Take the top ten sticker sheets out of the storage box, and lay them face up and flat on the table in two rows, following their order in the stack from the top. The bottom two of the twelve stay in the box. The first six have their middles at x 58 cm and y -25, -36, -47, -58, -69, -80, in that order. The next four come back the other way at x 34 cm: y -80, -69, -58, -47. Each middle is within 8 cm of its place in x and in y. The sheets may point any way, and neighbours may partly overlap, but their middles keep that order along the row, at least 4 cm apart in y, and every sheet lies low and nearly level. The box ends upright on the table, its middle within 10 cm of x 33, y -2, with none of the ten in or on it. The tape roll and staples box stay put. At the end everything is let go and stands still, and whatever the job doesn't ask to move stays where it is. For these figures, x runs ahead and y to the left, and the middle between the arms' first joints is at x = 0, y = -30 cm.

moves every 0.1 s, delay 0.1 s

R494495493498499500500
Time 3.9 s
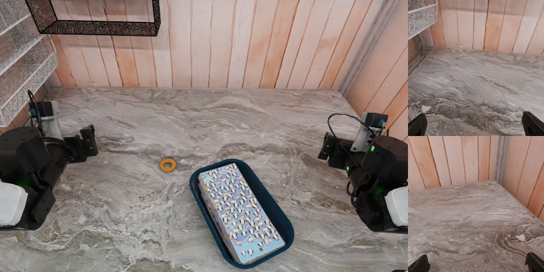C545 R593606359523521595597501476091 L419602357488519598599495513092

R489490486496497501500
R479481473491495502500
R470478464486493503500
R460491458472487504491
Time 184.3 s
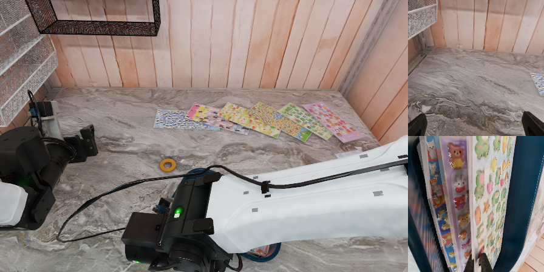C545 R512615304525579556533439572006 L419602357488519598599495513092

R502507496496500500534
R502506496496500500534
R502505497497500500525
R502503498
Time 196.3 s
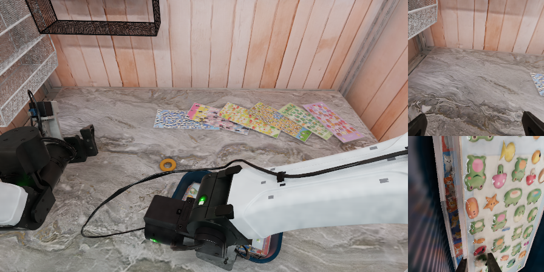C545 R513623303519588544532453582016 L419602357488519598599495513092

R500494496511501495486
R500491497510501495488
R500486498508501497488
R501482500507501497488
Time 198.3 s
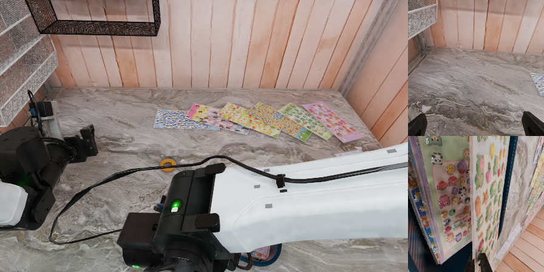C545 R515605303529575559526434571005 L419602357488519598599495513092

R499487510509499500495
R500494507507499499495
R499497505504499499495
R499499503
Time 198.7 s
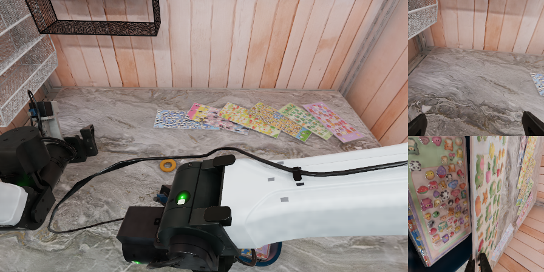C545 R515600305528571565527430566005 L419602357488519598599495513092

hold
R499502500
R499502500
R499502500
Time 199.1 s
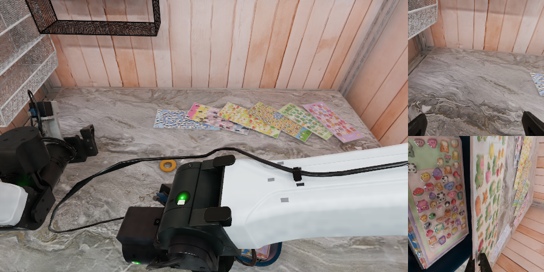C545 R515600306527570566526429565005 L419602357488519598599495513092

R499502499
R499502500
R499502500
R499502500
R499502499
R508503503500501500495
R517505507500503500496
R534507514500505499496
R549507519501508499496
R563506525502510500496
R570507529503511501496
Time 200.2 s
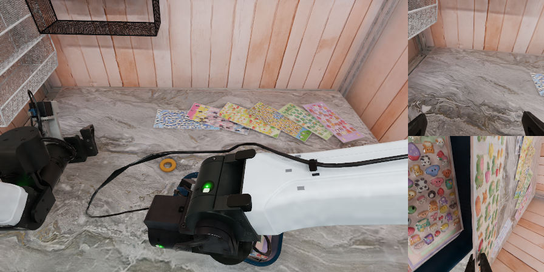C545 R525603310534570563529428563005 L419602357488519598599495513092

R575509533503511500496
R575509534504511500496
R573510535504510499496
R571511536504509499496
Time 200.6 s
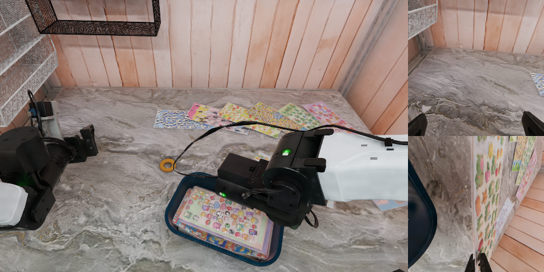C545 R552606320545569557540428557005 L419602357488519598599495513092

R570511537504508499496
R569511539505507498496
R562518539505505498496
R556525539505503499496
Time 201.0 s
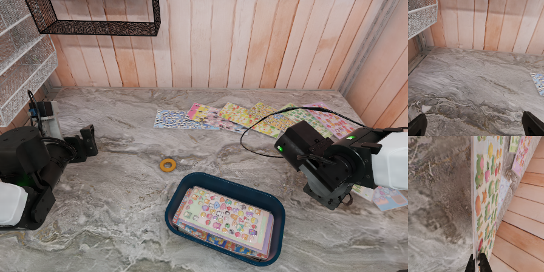C545 R579610329556567548548426548005 L419602357488519598599495513092

R535535533504498500496
R517541529504495502496
R501536524505493502496
R497527521507494503496
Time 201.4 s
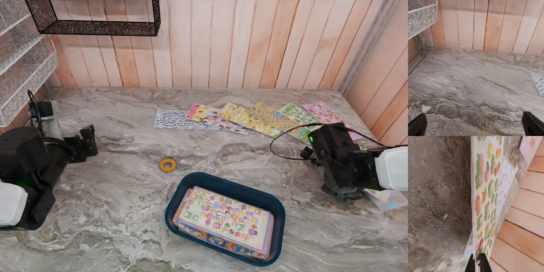C545 R593622335561566543548426547004 L419602357488519598599495513092

R496513516508496504536
R495507509505497504536
R495505504503497503525
R496505502502498503500
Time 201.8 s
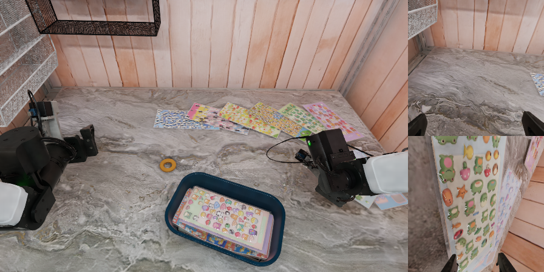C545 R593626339559565548547424545038 L419602357488519598599495513092

R497505501502498503500
R497506500501498503500
R497506499501498503500
R498505499
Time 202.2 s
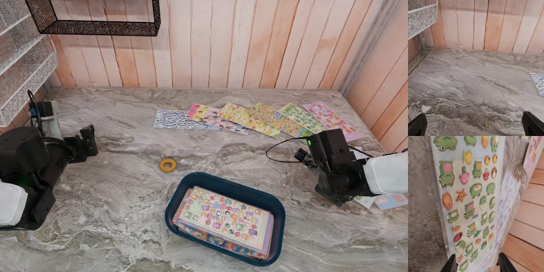C545 R592626340558565549547424545039 L419602357488519598599495513092

R499502500
hold
hold
hold
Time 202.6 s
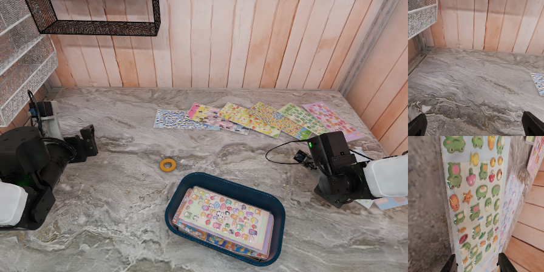C545 R592627340556566550548425545039 L419602357488519598599495513092

hold
hold
R495491495
R489483490
R483466484
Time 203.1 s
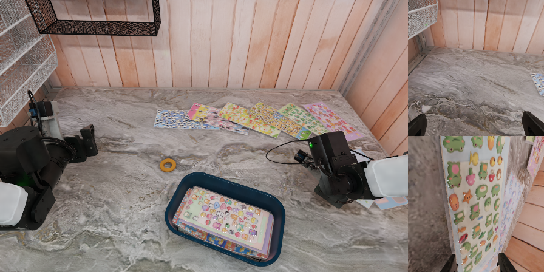C545 R592627339556566550548425545039 L419602357488519598599495513092

R481452482
R473444478498501500500
R466444471494500501500
R452464460486497502500
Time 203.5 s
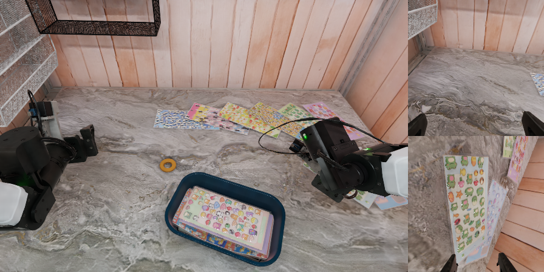C545 R581612337550566555549425545039 L419602357488519598599495513092

R446481451481495503500
R442496447479493504493
R440502447477493505493
R438502449478493506493
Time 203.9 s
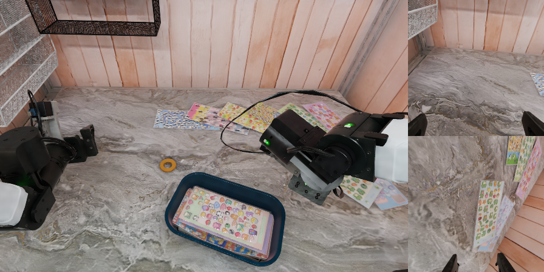C545 R559604326538576553545435561035 L419602357488519598599495513092

R435500452479493507500
R434499453480493508495
R434499454480492508500
R436499456480492507500
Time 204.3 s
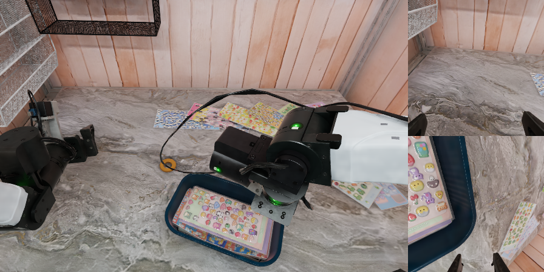C545 R535605313524588542540452578028 L419602357488519598599495513092

R437499458481492507500
R450505465483493505500
R462512471486495503500
R482517481490498500500
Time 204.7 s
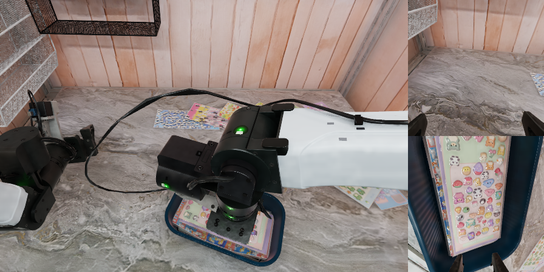C545 R515605302512595529534469589027 L419602357488519598599495513092

R491519490494500500500
R495512494
R499509495
R501506496
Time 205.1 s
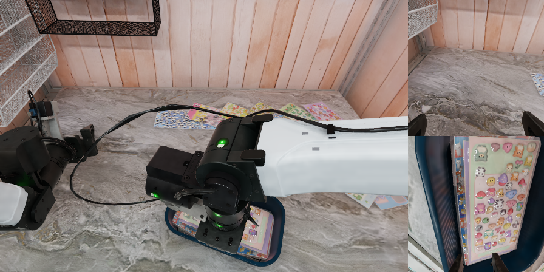C545 R511610300509597523533475591027 L419602357488519598599495513092

R502505496499500497500
R504504496499500497500
R504504496499500496500
R504504496499500496500
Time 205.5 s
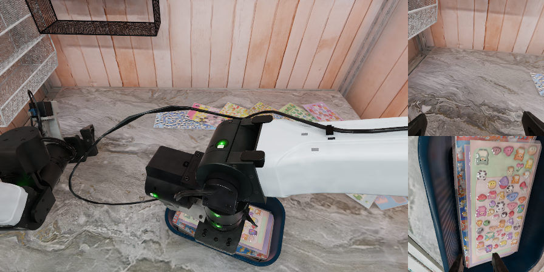C545 R510610300509597523533475591027 L419602357488519598599495513092

R504503496499500497500
R504500498
R503499499
R502499499
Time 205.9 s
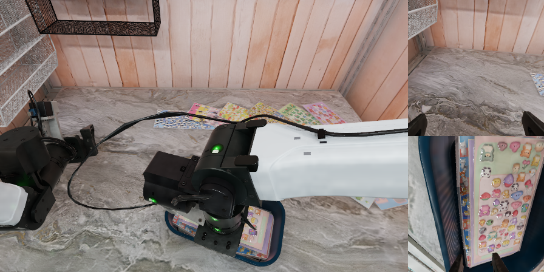C545 R511611299511597523532475591027 L419602357488519598599495513092

hold
hold
hold
hold
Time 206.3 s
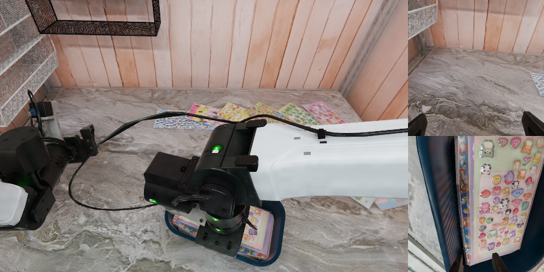C545 R511611299512597522532475591027 L419602357488519598599495513092

R501505502500501501504
R503512504
R504521506501501502500
R503526509502501504500
R499526511502501506500
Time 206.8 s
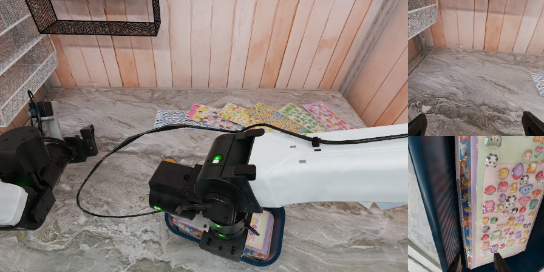C545 R514616298514597521532475591030 L419602357488519598599495513092

R495523512503501507500
R491516511503500507500
R490512509502499506500
R491507508502499505500
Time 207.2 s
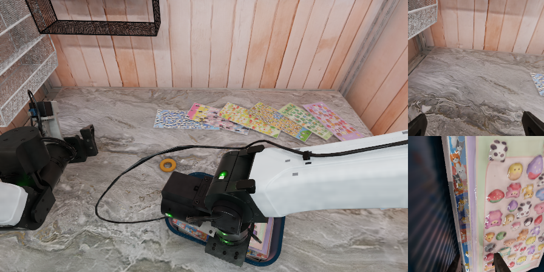C545 R516623299513597522535475590030 L419602357488519598599495513092

R493505507501499503500
R496503508
R498503510
R499503512
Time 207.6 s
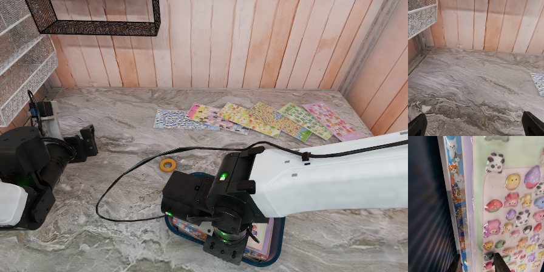C545 R515624300511597523536475590030 L419602357488519598599495513092

R500503513
R499503510
R498503507
R496502501
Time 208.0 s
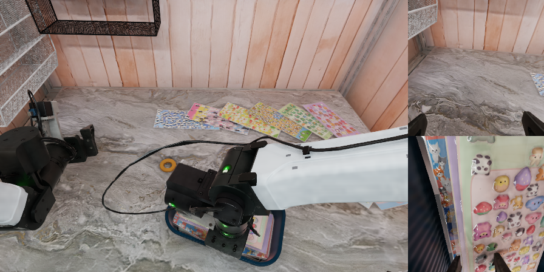C545 R515624303510597523536475590030 L419602357488519598599495513092

R495501497
R494501495501498501493
R494501495501499501493
R496503498501499501495
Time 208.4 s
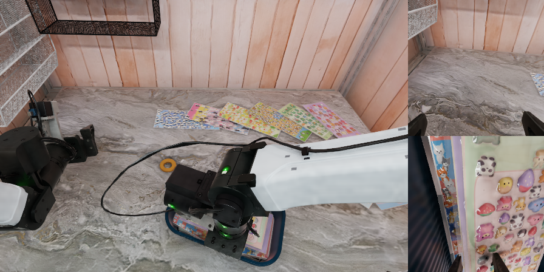C545 R515624302510597523535475590026 L419602357488519598599495513092

R498506502
R499506503
R499506503
R498505502
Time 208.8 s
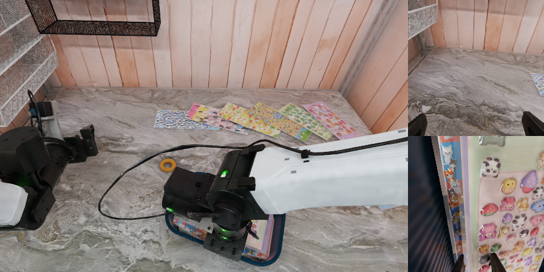C545 R515624302510597523534475591024 L419602357488519598599495513092

R498505501
R498505501
R498505501
R499505501
R500505500
R500505499
R500505500
R500505500
R500505499
R500505499
R500500499498500500500
R500495499497500499500
R500496500493500501510
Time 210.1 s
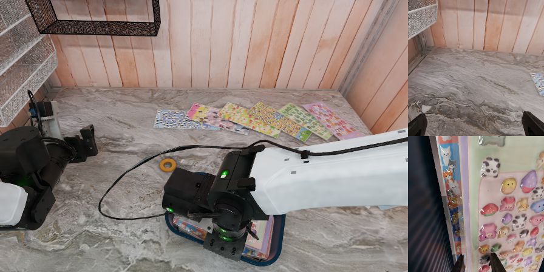C545 R514624302510597524534474590024 L419602357488519598599495513092

R499496503490501503510
R499497503491500503506
R499497501493500502500
R498499498496498501500
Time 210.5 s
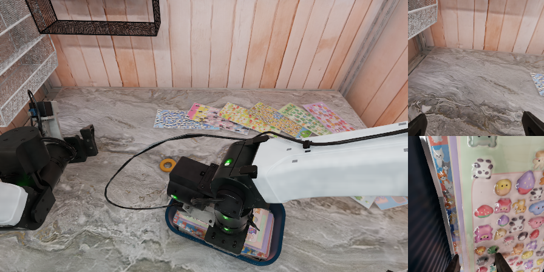C545 R515624303508598518536481591033 L419602357488519598599495513092

R498501499
R498502499498499500500
R499504500
R499504500
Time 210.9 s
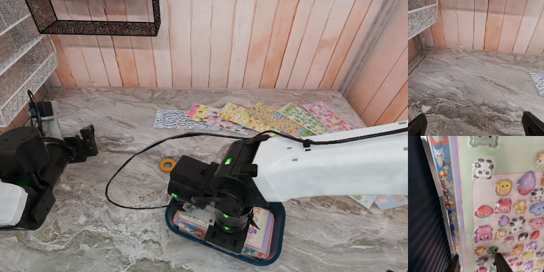C545 R515624303507598517536481592033 L419602357488519598599495513092

R499504500
R499504499
R499504500
R499504500
R499504499
R499504499
R499504499
R499504499
R499504499
R499503499
R500504499
R499504499
R498504498502500498492
R498504496506500496492
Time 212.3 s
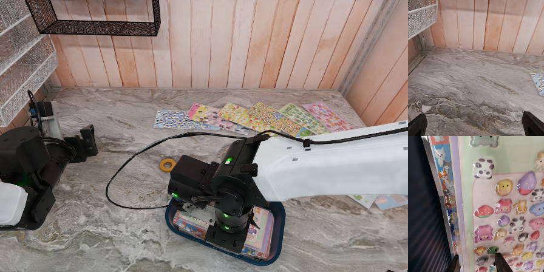C545 R515624303507598517535481592032 L419602357488519598599495513092

R498504495509500495489
R498504496511501494492
R499504496513501494490
R499504496514502494493
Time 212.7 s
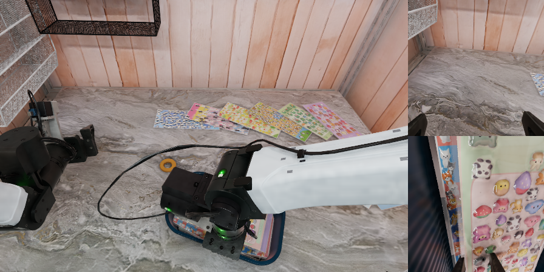C545 R514624302511596527533471590021 L419602357488519598599495513092

R500502498514502494495
R501499499513502495500
R500497497512502496482
R500496495511502496483
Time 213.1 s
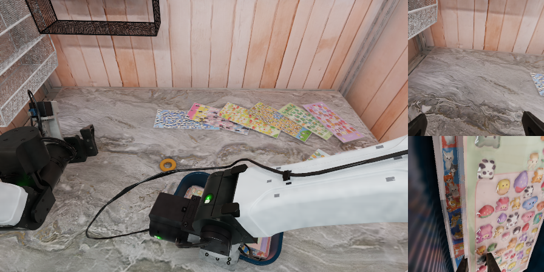C545 R514624302516590540530457585015 L419602357488519598599495513092

R500493495510502495486
R501491495508502495488
R502486495506502496489
R502482496504501498490
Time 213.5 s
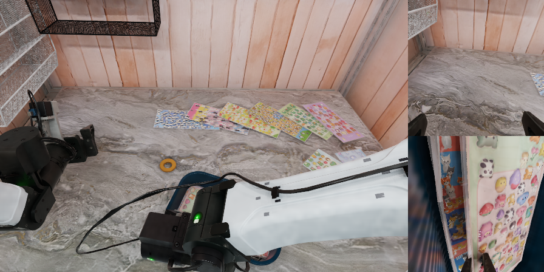C545 R513623302520585549529447580010 L419602357488519598599495513092

R502477496503501498491
R501473497504501499492
R501466499506501499492
R502461500508501499493
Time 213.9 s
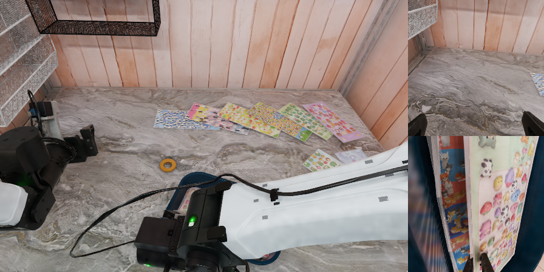C545 R513621301522584551528445579007 L419602357488519598599495513092

R503452505512501497494
R505444509516500496494
R507443512518500496495
R509446513518500495495
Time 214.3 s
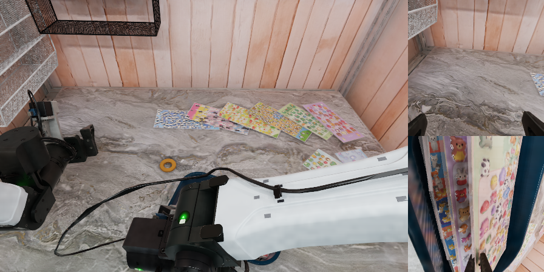C545 R513613301524580556527440575005 L419602357488519598599495513092

R509457511515501497495
R507465508511500499495
R505473506509500500495
R503476504507500501495
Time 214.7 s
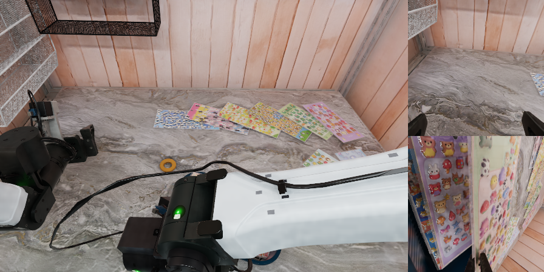C545 R514607303528574562524433570005 L419602357488519598599495513092

R501477504507500502495
R501477504507499502495
R500480503506499502495
R501485502504500502495
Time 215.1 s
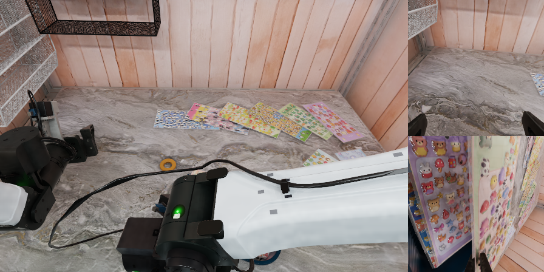C545 R514604304527571564524430567005 L419602357488519598599495513092

R501491502
R501498501
hold
hold
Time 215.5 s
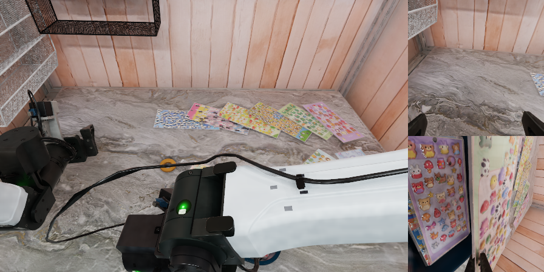C545 R515600304526570567525428565005 L419602357488519598599495513092

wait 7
R507503504
R515505509
R530508518500501499496
R540508526501502499496
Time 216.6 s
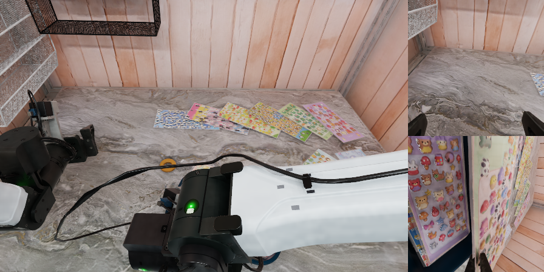C545 R518601305527570566525429565005 L419602357488519598599495513092

R550510534502502499496
R555512540503501499496
R558513544504500499496
R558513547504499499496
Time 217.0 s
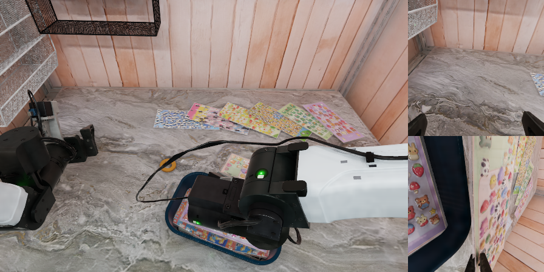C545 R538605315533570564530428563005 L419602357488519598599495513092

R555513549505498499496
R553514551505497498496
R546520550505495498496
R539526549504494499496
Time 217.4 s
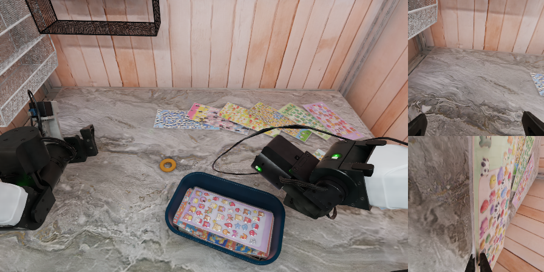C545 R562610328540568562534426559005 L419602357488519598599495513092

R518534542504491501496
R502537536504490502496
R489533529504490503496
R487525524505492504496
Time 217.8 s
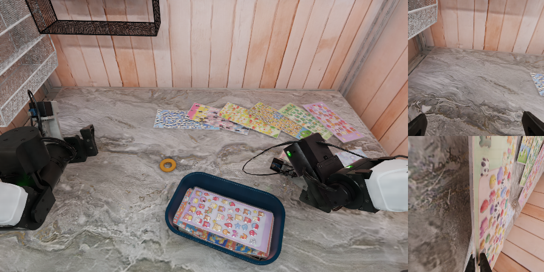C545 R574623336542567561531426560004 L419602357488519598599495513092

R489510519507494505536
R490504513506496504536
R492501509504497504525
R493502506502497503500
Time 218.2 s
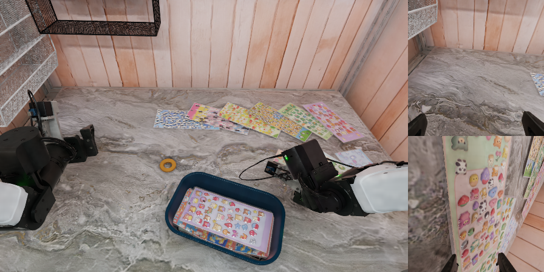C545 R572626340539566565530425559038 L419602357488519598599495513092

R494503504501497502500
R494504503501497502500
R496504502
R497504501
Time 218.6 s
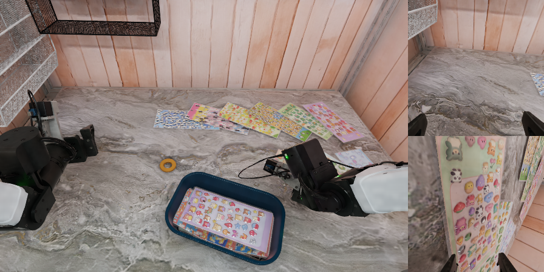C545 R571626341537565566530424558039 L419602357488519598599495513092

R498502501
hold
hold
hold
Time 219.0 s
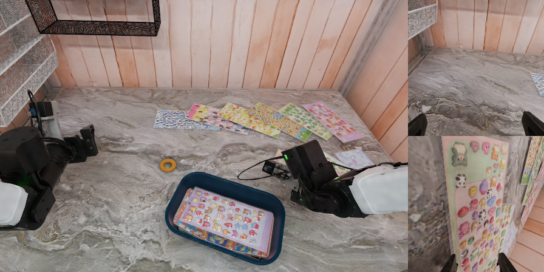C545 R571627341535565567530424558039 L419602357488519598599495513092

hold
R497492492
R493483485
R490463478
R490446476
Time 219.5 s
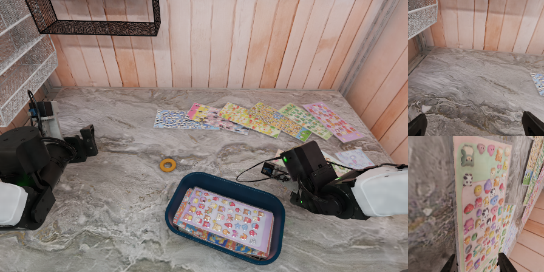C545 R569625339534566567529425560039 L419602357488519598599495513092

R479440471495503502508
R468444464487503504508
R454467454477501505517
R449487446470501507513
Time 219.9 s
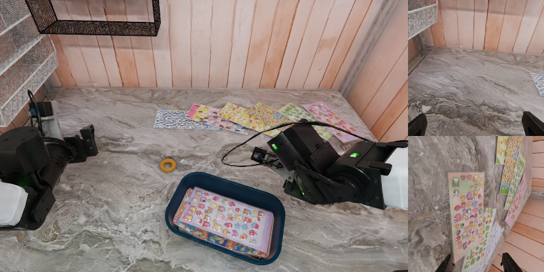C545 R555606334525569568531428562049 L419602357488519598599495513092

R445503441464500507520
R443505441463500509513
R440501444465500511519
R438498446466500512512
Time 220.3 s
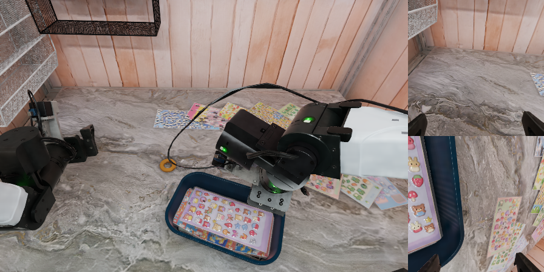C545 R532604320514588545531453582073 L419602357488519598599495513092

R450504453470500510513
R460509460474500508507
R482515472482502504500
R493516483489502501500
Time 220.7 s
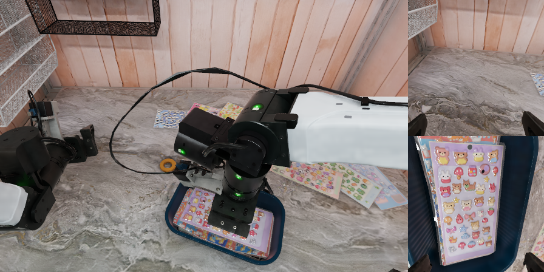C545 R515607308503598521532479593089 L419602357488519598599495513092

R499509491494502501500
R501506494497502500500
R502503495498502499500
R503501496
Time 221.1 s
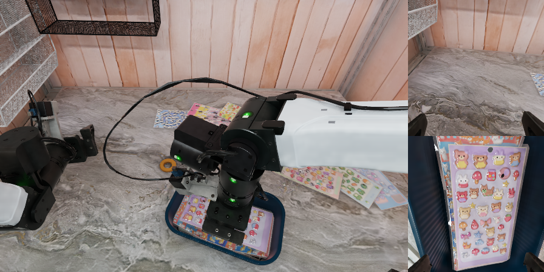C545 R513610306501599515532485593089 L419602357488519598599495513092

R503501496498502498500
R504501496498501498500
R504501496
R504500496
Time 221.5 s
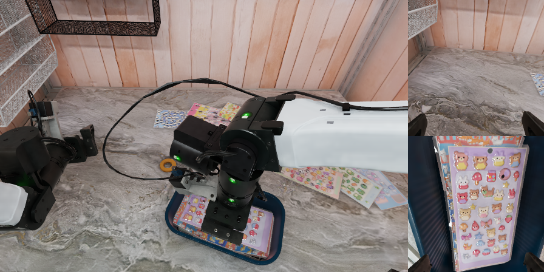C545 R513610306501599515533486593089 L419602357488519598599495513092

R504500497
R502500498
hold
hold
